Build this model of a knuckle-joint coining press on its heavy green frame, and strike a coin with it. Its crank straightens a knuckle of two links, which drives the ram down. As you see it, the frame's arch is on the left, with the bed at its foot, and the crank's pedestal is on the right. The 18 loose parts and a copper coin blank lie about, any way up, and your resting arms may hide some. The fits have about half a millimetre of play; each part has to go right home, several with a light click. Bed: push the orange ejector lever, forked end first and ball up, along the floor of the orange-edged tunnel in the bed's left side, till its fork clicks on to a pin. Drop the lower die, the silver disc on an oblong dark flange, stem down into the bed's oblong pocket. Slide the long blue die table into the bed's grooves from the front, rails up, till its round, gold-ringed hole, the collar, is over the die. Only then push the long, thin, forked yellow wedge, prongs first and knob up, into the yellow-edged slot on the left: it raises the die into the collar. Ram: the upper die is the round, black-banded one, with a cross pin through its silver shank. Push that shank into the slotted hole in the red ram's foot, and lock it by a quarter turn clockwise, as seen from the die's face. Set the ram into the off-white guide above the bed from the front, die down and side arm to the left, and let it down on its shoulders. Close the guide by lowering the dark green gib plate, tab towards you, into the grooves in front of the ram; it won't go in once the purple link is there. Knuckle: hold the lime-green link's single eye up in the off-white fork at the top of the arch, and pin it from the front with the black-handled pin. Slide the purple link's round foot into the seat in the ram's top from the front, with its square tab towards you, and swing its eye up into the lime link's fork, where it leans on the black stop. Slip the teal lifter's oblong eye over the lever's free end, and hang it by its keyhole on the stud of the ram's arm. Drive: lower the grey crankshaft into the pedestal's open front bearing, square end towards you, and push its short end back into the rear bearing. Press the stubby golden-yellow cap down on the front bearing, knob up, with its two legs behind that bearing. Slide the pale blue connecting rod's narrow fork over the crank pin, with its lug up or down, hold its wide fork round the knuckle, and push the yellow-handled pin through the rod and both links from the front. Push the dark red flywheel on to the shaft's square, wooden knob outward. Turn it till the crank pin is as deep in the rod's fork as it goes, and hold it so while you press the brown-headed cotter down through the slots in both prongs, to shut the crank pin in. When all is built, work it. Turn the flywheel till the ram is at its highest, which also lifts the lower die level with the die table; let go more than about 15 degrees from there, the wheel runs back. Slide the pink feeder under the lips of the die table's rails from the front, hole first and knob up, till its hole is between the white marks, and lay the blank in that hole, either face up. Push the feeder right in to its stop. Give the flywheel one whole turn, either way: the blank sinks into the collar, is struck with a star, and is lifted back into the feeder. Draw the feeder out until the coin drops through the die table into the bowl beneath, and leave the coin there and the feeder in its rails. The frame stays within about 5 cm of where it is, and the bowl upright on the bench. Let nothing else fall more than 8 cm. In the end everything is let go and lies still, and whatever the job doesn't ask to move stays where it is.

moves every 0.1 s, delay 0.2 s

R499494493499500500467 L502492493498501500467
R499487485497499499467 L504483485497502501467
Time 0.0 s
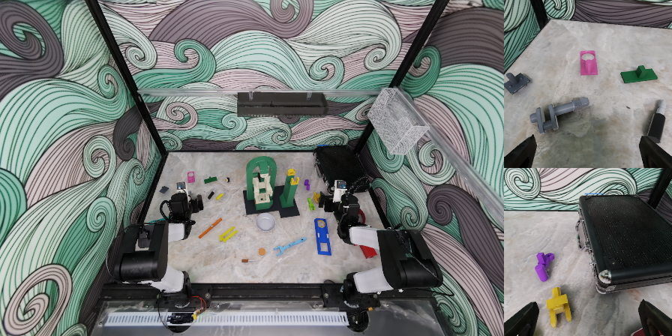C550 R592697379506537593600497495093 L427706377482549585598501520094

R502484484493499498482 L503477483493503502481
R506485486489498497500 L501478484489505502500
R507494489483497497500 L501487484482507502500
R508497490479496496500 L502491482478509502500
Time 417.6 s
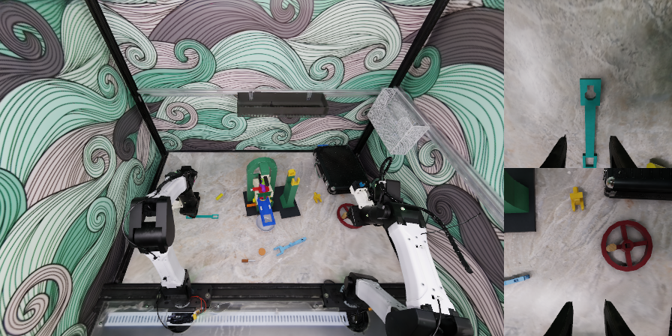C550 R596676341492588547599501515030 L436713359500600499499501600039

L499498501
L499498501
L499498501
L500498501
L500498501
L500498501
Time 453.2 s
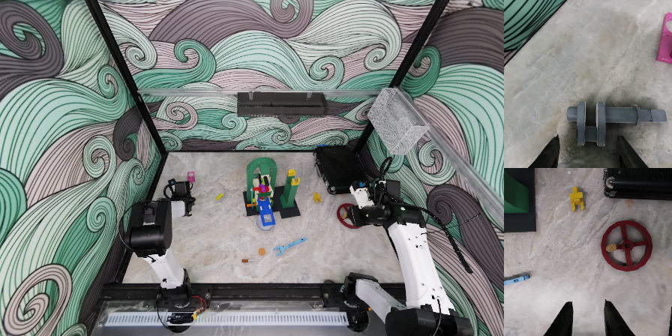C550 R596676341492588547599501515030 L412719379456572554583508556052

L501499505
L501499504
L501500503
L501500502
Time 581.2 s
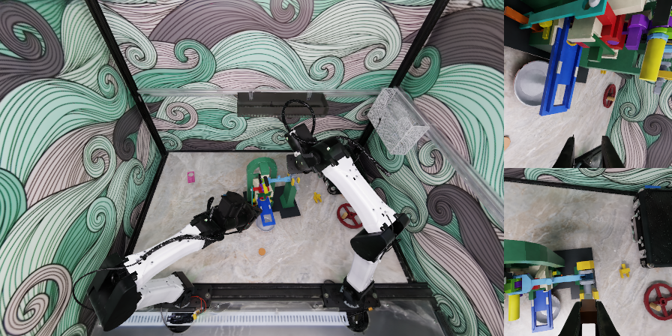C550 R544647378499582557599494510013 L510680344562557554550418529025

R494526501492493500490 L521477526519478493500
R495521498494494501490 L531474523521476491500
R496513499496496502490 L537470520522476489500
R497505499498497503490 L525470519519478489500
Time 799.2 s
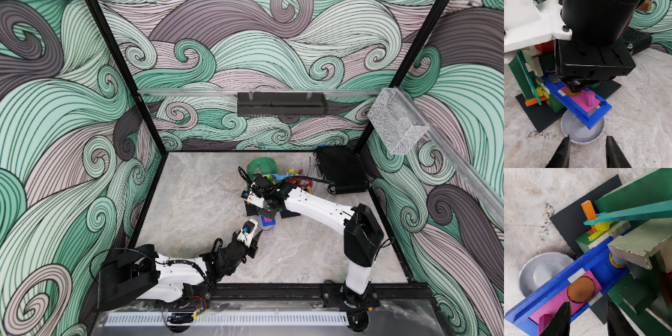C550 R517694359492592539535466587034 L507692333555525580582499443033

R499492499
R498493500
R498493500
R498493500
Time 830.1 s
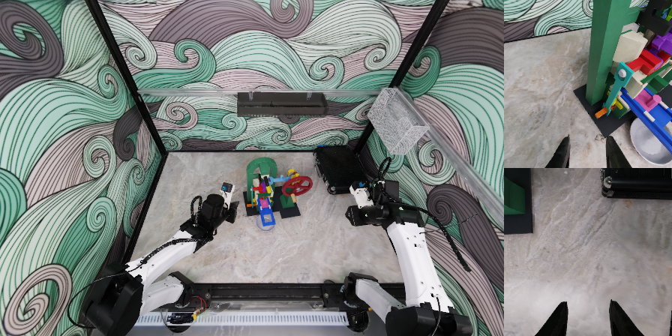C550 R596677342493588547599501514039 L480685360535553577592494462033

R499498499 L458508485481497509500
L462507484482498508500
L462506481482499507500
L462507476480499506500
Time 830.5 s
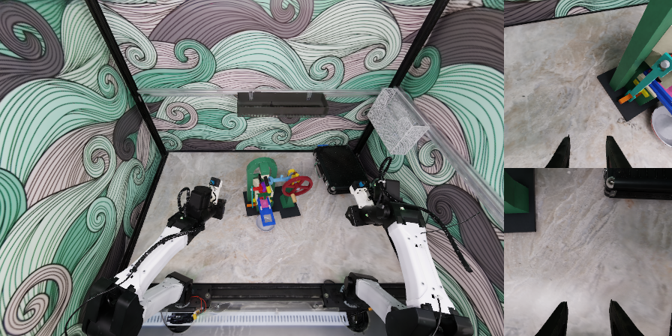C550 R596676341492588547599501515039 L466682359526564572595496470033

L460506475480499505500
L460503475482498506500
L460504475484498506500
L460504474485497507500
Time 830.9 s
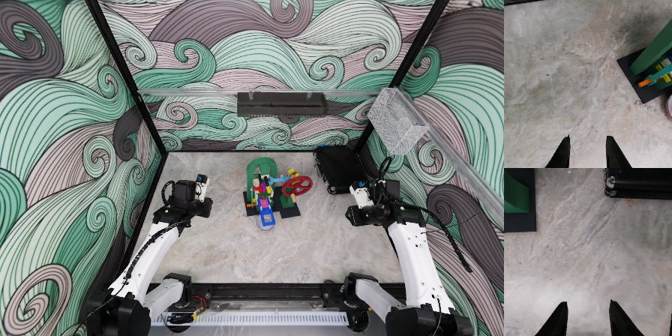C550 R596676341492588547599501515039 L453680355519575564597496476033

L472505479488499505500
L478504478489499504500
L482503478490499503500
L480501478491497503500
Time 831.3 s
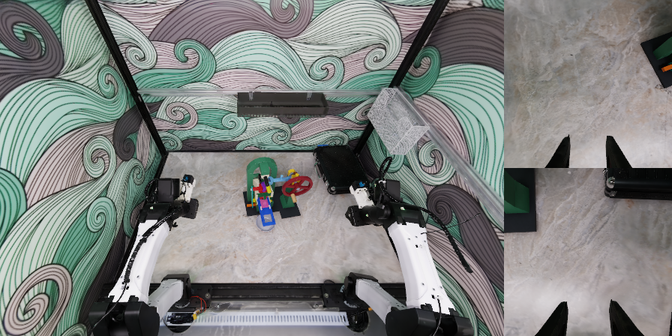C550 R595676341492588547599501515039 L443679350512581557598500480033

L482500480492497503500
L488502484493498502500
L491503485493499501500
L492504486493499501500
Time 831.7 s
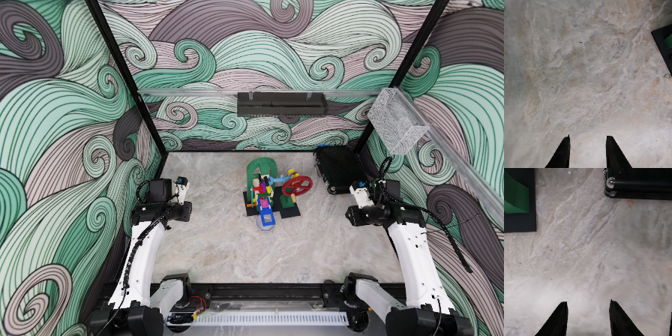C550 R595676341492588547599501515039 L437677345508584553599501484033

L493502486494498500500
L494501487495498500500
L494501487495498500500
L494502487495499499500
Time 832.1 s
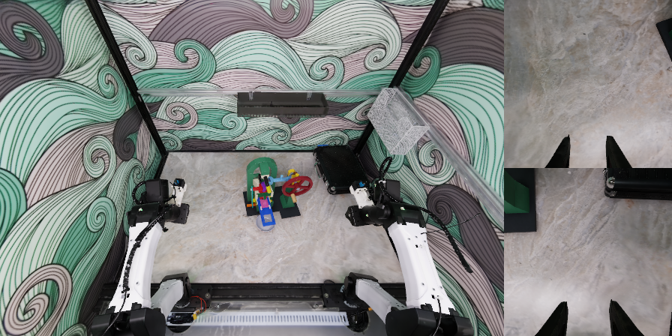C550 R595676341492588547599501515039 L436677342506586551599501486033

L495502488495499499500
L497503491495499499500
L499503494496500499500
L499504496497500499500
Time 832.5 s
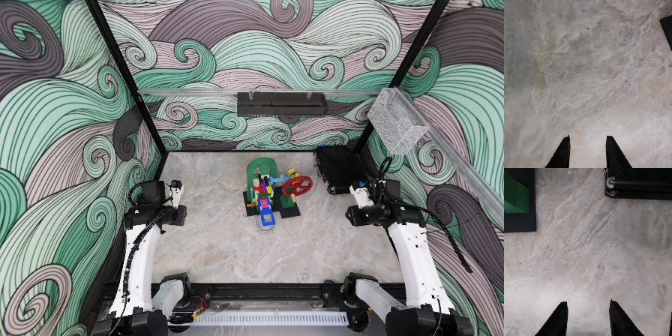C550 R595676341492588547599501515039 L434676340505587549599501487033

L499504496497500499500
L499504497497500499500
L499504497497500499500
L500504497
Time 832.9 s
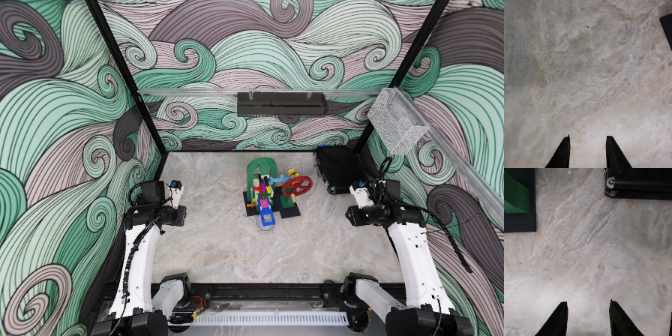C550 R596676341492588547599501515039 L434676339506587549599501487033

L500503498
L500502499
hold
hold
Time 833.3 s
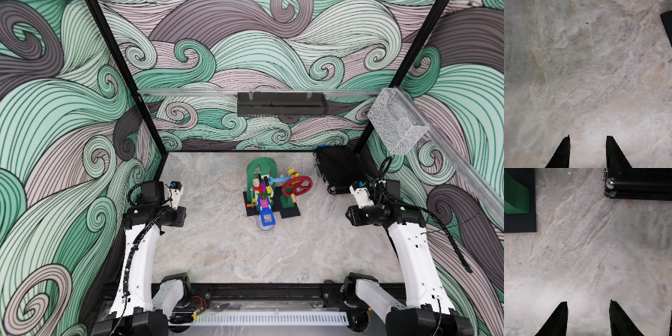C550 R596676341492588547599501515039 L434677339506588547599500487033

hold
hold
R501487505503503501495
R502473510505506503495
R500466524509511507494
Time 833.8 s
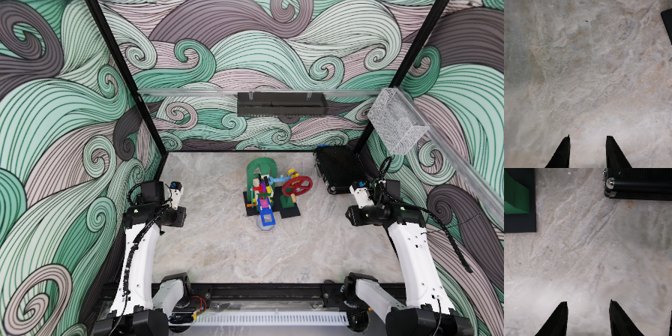C550 R596675342492588548599501515038 L434677339506588547599500487033

R497471533509514511494
R490483537506515515494
R484487541505515518494
R484488534504512516494
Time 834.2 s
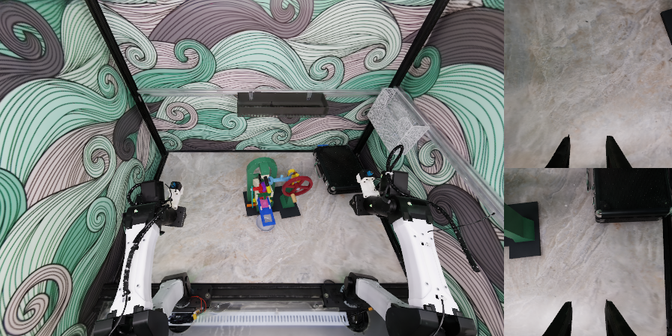C550 R596664350493581558600506504029 L434677339506588547599500487033

R478489530501511518494
R470489527497510520494
R472493521496508517494
R468495518492508518494
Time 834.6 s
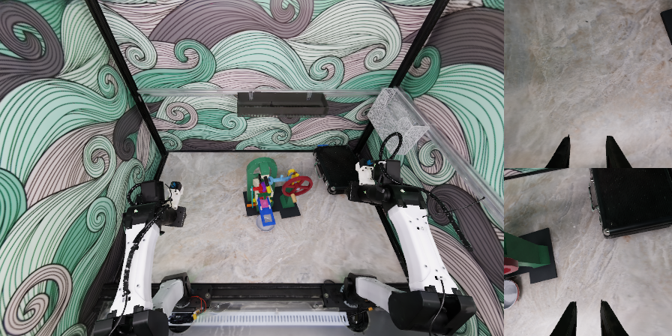C550 R590660360487578561598521494021 L434677339506588547599500487033

R465497513489508520494
R471499509490506516494
R470499509490508518495
R469497510489510520495
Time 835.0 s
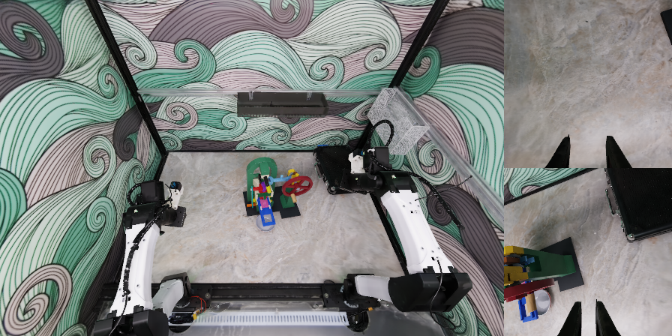C550 R581656367478578559593536488012 L434677339506588547599500487033

R465491516490512523495
R466489519490513525495
R470491516489514525500
R472491514488514525500
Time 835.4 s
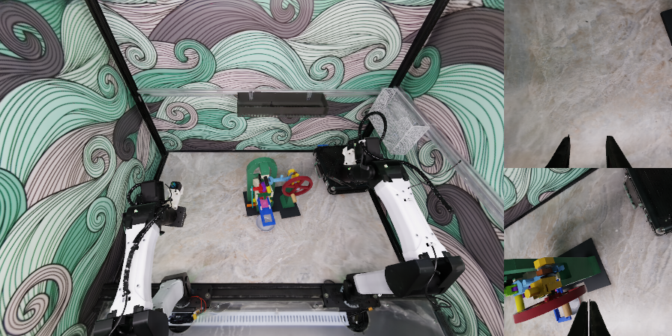C550 R572652372469576557583551477000 L434677339506588547599500487033

R472494511486513524500
R472497508483513523500
R472502504480512522500
R473506500478511520500
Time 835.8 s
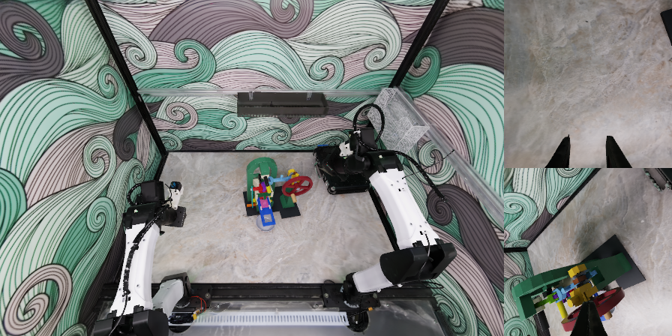C550 R565647377459572556565566463000 L434677339506588547599500487033

R475509496476510519500
R475511494474510518500
R476512492473509517500
R476514490472509516500
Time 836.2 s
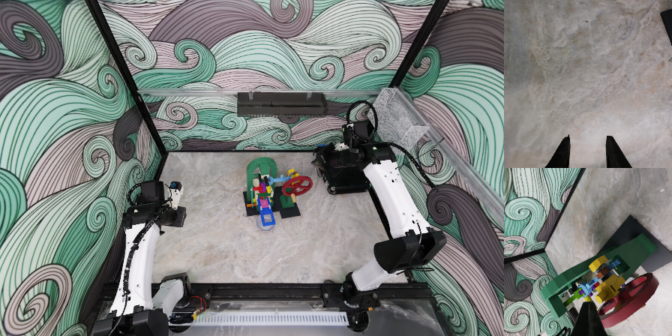C550 R558646379451572549547569445000 L434677339506588547599500487033

R477516488472509514500
R478518487471509513500
R483516488477506509500
R486516489479505507500
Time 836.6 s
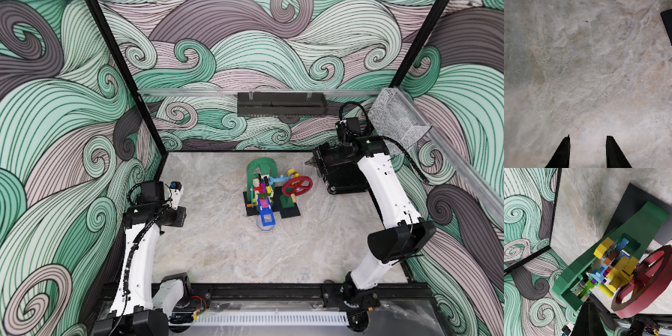C550 R552647378445574538532561428000 L434677339506588547599500487033

R487516489481504506500
R488516491483504505500
R489517491485503504500
R491518492487502503500
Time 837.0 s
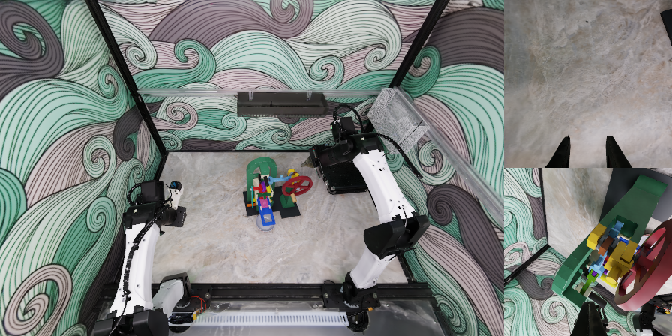C550 R549649376441575531525553419000 L434677339506588547599500487033

R492520493488502503500
R492523493487501503500
R493521494489501502500
R494516495492500501500
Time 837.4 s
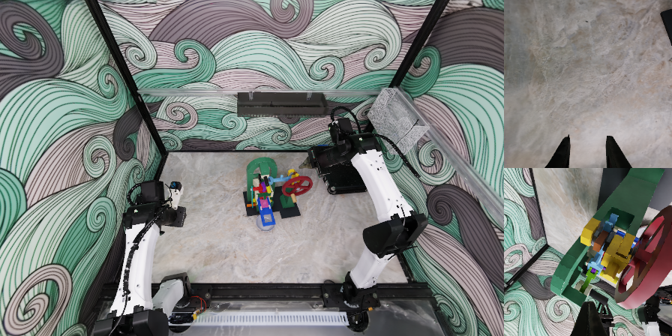C550 R548650375440575527521548415000 L434677339506588547599500487033

R494515496493500500500
R495515496493499500500
R495515497494499500500
R496515497494499500500
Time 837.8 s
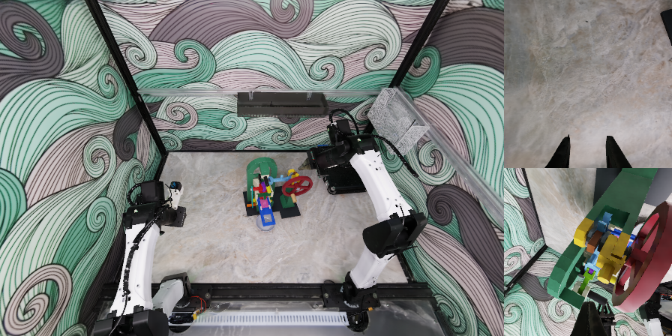C550 R547651375440575527520546414000 L434677339506588547599500487033

R496514497494499500500
R497509498496500500500
R499504499
hold
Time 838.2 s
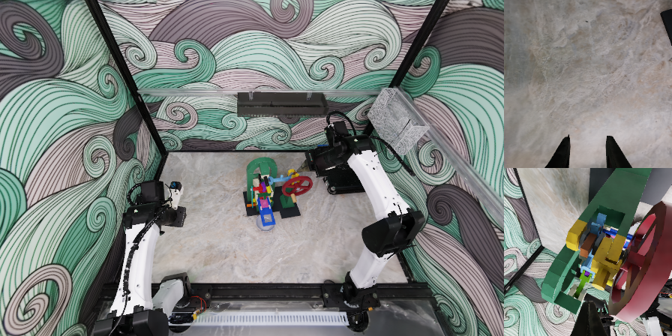C550 R546654374440576523520543412000 L434677339506588547599500487033

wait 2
R501502499
R501505499
R502507499
R503504501
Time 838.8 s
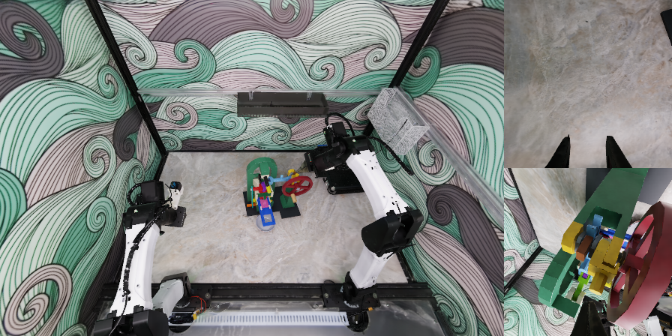C550 R546656374440577521520540411000 L434677339506588547599500487033

R503499502503501501500
R504501501
R504502500
R505504500
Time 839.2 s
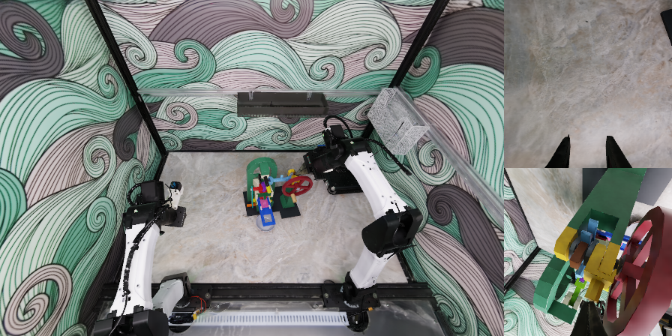C550 R546658374438576521520541411000 L434677339506588547599500487033

R506505500
R506506499499501497500
R507508499498502497500
R507509498497502496500
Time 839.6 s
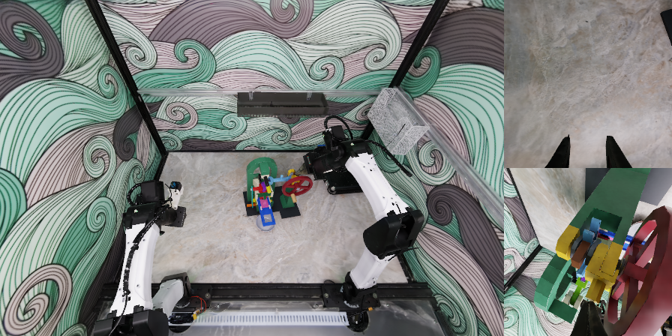C550 R545658374438575522520543412000 L434677339506588547599500487033

R508509499497502496500
R508509499497502496500
R508509499497502496500
R507509499497502496500
R507509498497502496500
R507509498497502497500
R506508498497501497500
R505508498497501497500
R504508498497501497500
R504508498497501497500
R504508498497501497500
R504507498498501497500
R504507498498501497500
R504507498498501497500
R504507498497501497500
R504507498497501497500
R504507498497501497500
R504507498498501497500
R503504499499501498500
R502500500500500499500
R502497500
R502494499
R502488499
R501482499
R500482500
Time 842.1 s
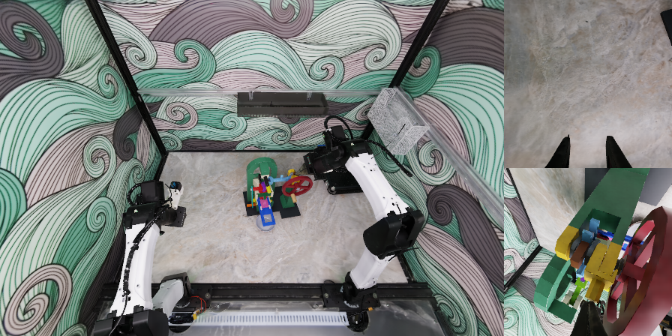C550 R546658374439576522520541411000 L434677339506588547599500487033

R498482501503499502500
R495481503505499504500
R493479504507498506500
R492478504507498506500
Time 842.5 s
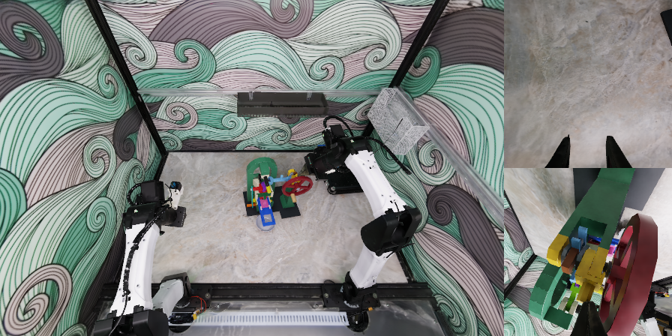C550 R548659373444581519521536409000 L434677339506588547599500487033

R491478504507497507500
R492479504507498506500
R492482504506498506500
R493487503505498505500
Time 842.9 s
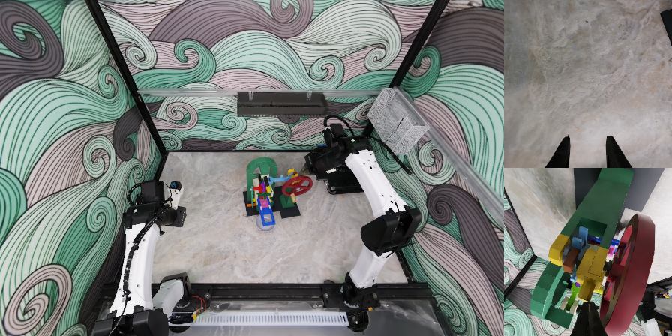C550 R548657373443580520521537409000 L434677339506588547599500487033

R495489503504499504500
R497492503504499503500
R498494502503500501500
R500495501
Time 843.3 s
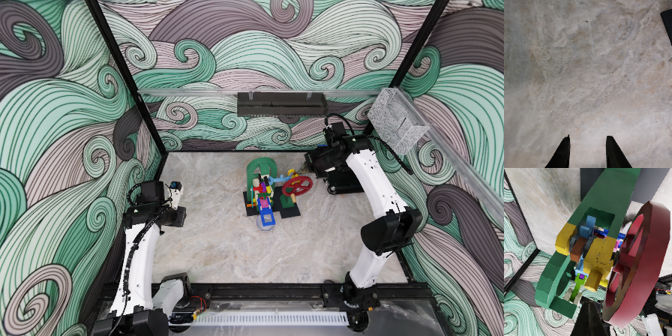C550 R546655373440577520520539410000 L434677339506588547599500487033

R501497500
R501497500
R501498499
R501498499
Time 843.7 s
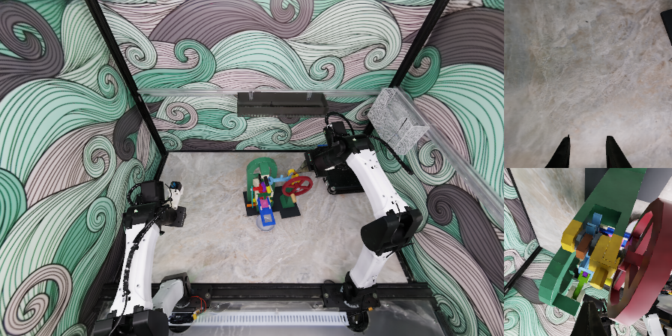C550 R546654374439577521520541411000 L434677339506588547599500487033

R502499499
hold
hold
hold
R501502500
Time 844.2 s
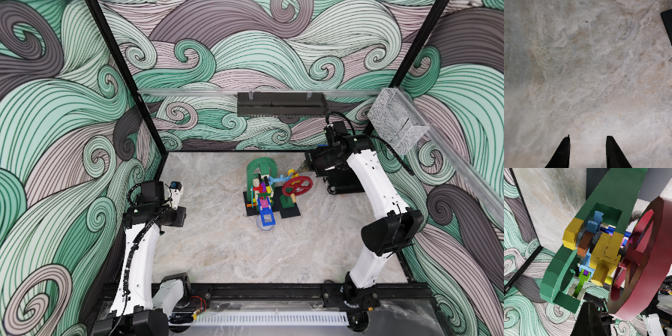C550 R546653374439576522520542411000 L434677339506588547599500487033

R501502500
R500502500
hold
R506493498503498497500 L511490497501502500509
R513484497505496494500 L523479494503504499509
R519485493508494491500 L536479496505506498505
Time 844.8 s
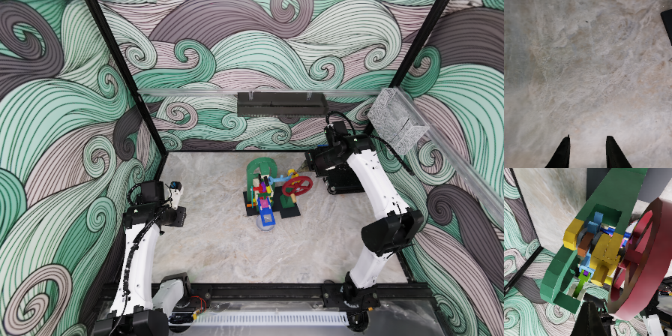C550 R546653374440577523520542411000 L434677339506588547599500487037

R525494491509492488500 L543487497506505496500
R527508489506492486500 L541499498504502495500
R527511488507491486500 L539503506504498495500
R526511487507490486500 L537506512505495495500
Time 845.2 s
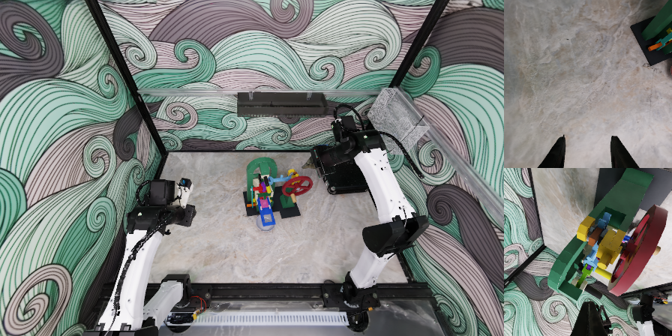C550 R552647373445578529528550418000 L448669339514583554597499475041

R526512487508489485500 L538505517507494494500
R519510492506491489500 L523505514505493495500
R519511492505491489500 L523503517506491495500
R520512491506490489500 L527501519507490494500
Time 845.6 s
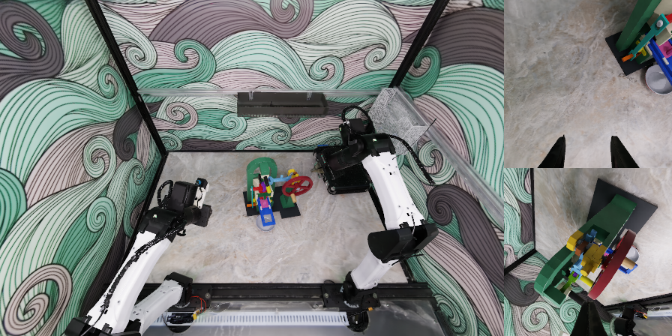C550 R559648369452582532540553425000 L461670341520579558596496473041

R524514489506489487500 L538502520508491493500
R518511491505491490500 L527503516506491495500
R518509492506490490500 L525501516507489494500
R519512491506488489500 L528500516508489492500
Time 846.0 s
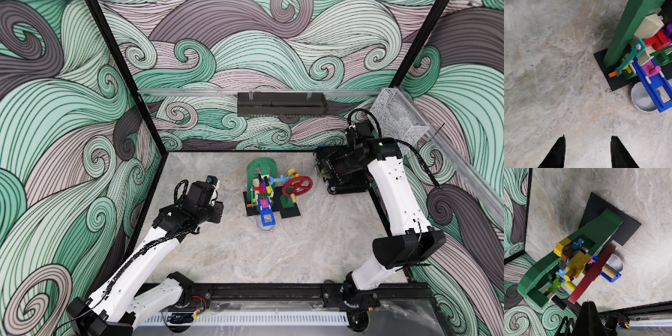C550 R565649366457584533550553431000 L472669345522574563597492476041

R522514489507487487500 L537500516509489491500
R517511493506489490500 L528502513507491493500
R516511493506489490500 L528501511507490492500
R517512493506488490500 L530500509508489491500
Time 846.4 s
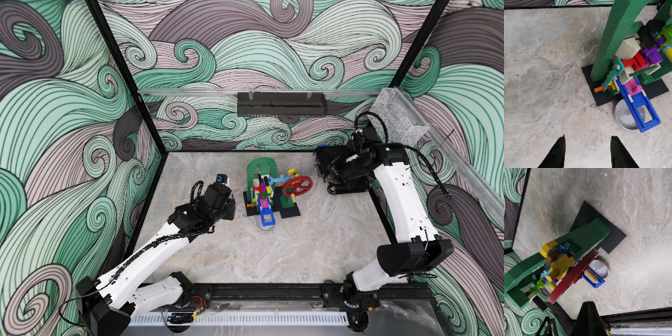C550 R571651362462586534560551439000 L483668349523568569597487480041

R519516490506486488500 L539501507509489490500
R515512493506489491500 L529502506507491492500
R513512493506488491500 L527501505507489491500
R514513493506487490500 L529499502508489490500
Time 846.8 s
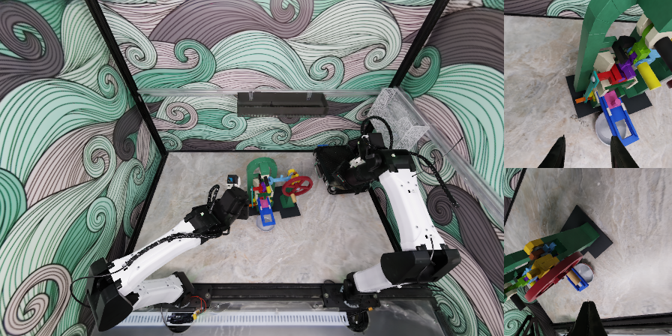C550 R576654358466587535570548447000 L495669350525562574597480484041

R517516491506486489500 L538500499508489489500
R513513494505488491500 L529500500507491491500
R512514494506488490500 L527496500508490489500
R512515494506487490500 L530492498509489487500
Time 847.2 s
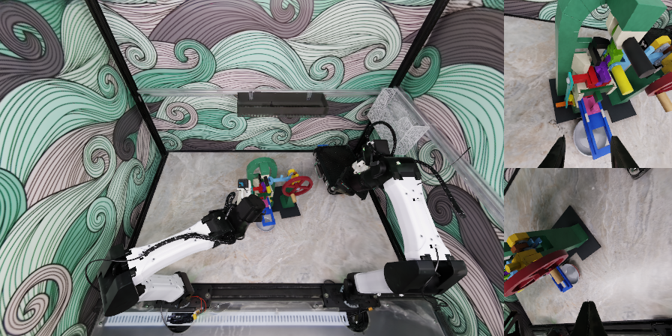C550 R580656355470588537579545457000 L506671348525557579596474488041

R514519491506486489500 L539493495510488486500
R511514495505489491500 L531495496507491489500
R511515496506488490500 L528496497508488488500
R512517496506486489500 L528496497509486486500
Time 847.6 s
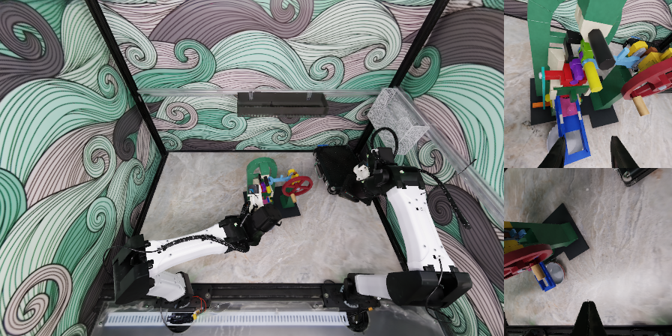C550 R583660351474589538586540468000 L517670346526549583593465492041

R513519494506486488500 L532498496509486485500
R515521493507484486500 L537503495510485484500
R516523493509481484500 L535504499511482482500
R512518497507485487500 L523501501509484485500
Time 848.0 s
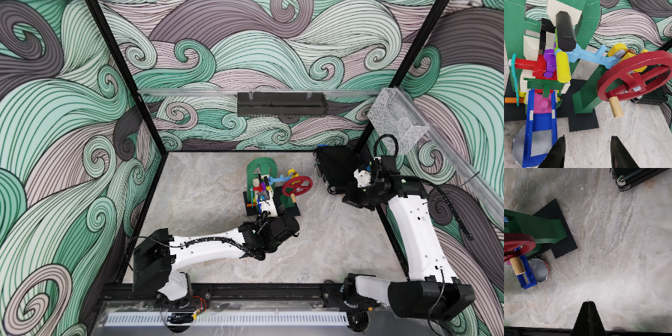C550 R586664348478589541593532480000 L528671344523541588589455498041

R513518498507484486500 L520504504510483485500
R513518499507484485500 L517504507510482485500
R512518498505487488500 L516504507509485488500
R511515497504488488500 L512510507508487490500
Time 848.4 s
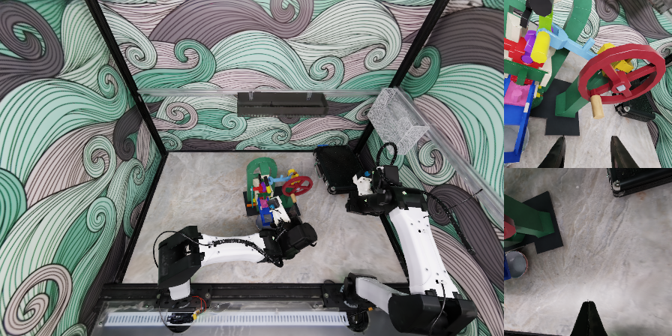C550 R590669345483588544598521495000 L537673346515530594581441506041

R510513499504489489500 L506509509507488492500
R509515498503489490500 L507508511507488492500
R507513499502492493500 L504508509505490495500
R506510500501493494500 L501508508504492497500
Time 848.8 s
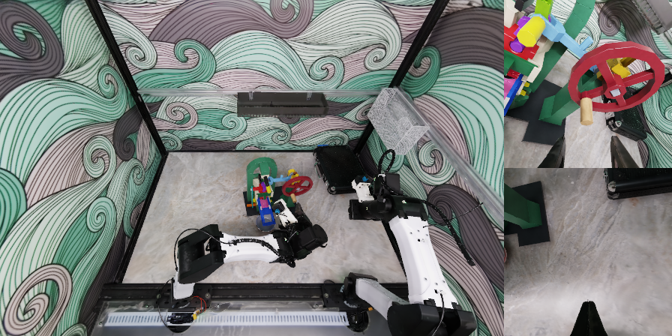C550 R593672342488588546599510505000 L543676349508523597574433510041

R505509501501494495500 L498507508503494499500
R504509500500495496500 L497508510503494499500
R504509500500496496500 L497509511503495500500
R504509500500496496500 L498510510503495501500
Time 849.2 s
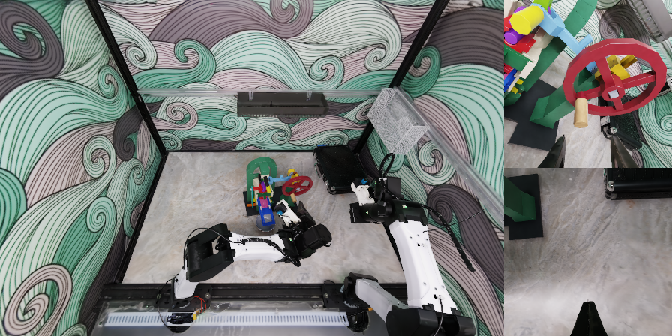C550 R594673342490588547599505510000 L544676351505521598570429511041

R504510500500496496500 L498510509502495502500
R503510500499496497500 L498510508502496503500
R502509501499497498500 L498508505501497504500
R502507501 L497508503501497504500
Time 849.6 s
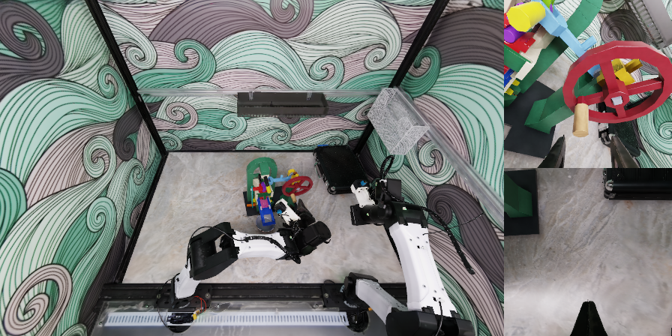C550 R595674341492588548599502513000 L544677354504519598567427512042

R501507501 L497508501501497505500
R501507501 L497508501501497505500
R501507501 L496509501501497505500
R501506502 L496509501501498505500
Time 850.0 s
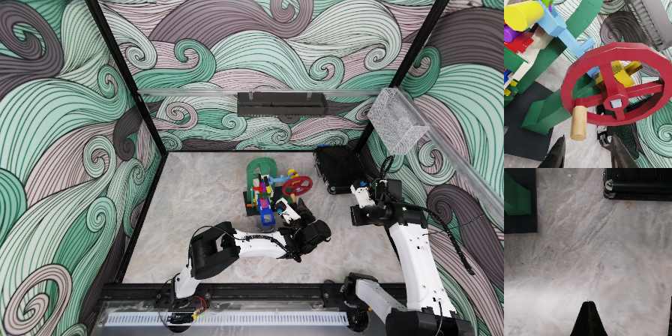C550 R595674341492588547599501514000 L545677354503519598566426512042

R500504502 L497508501500498505500
R500502502 L497505500500499504500
R499502501 L497504500
L498502500
